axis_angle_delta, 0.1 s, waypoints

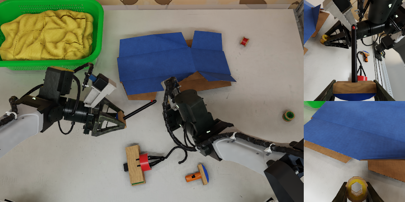R 340 -73 50, 64 40 -66, 49 -87 -4, 28. L 263 64 134, -8 -94 -34, -80 -14 58, 57. Camera 14 -27 834, 40 1 -92, 0 -100 -1

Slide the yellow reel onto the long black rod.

right position: -4.4 -3.1 8.5; rotation: 0.81 0.56 -0.14 29.6; gripper: 0.0
left position: 0.0 0.0 0.0; rotation: 0.99 0.04 0.11 0.4; gripper: 1.6
